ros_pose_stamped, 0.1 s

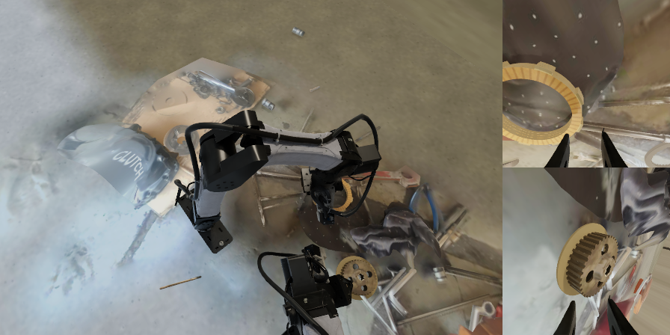R 184 -140 57, 70 -27 -66, 63 -21 75, 28. L 297 94 74, 0 4 -100, -83 55 2, 28. Camera 0 0 812, 24 32 -92, 79 -61 0
right_pose: {position: {x: 0.1840, y: -0.1399, z: 0.0569}, orientation: {x: 0.743, y: 0.527, z: 0.226, w: 0.345}}
right_gripper: {position: 0.0280}
left_pose: {position: {x: 0.2974, y: 0.0943, z: 0.0739}, orientation: {x: -0.473, y: 0.881, z: 0.016, w: 0.007}}
left_gripper: {position: 0.0284}

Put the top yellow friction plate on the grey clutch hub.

right_pose: {position: {x: 0.1844, y: -0.1397, z: 0.0591}, orientation: {x: 0.742, y: 0.525, z: 0.233, w: 0.346}}
right_gripper: {position: 0.0276}
left_pose: {position: {x: 0.2989, y: 0.0853, z: 0.0718}, orientation: {x: -0.462, y: 0.887, z: 0.003, w: 0.001}}
left_gripper: {position: 0.0275}
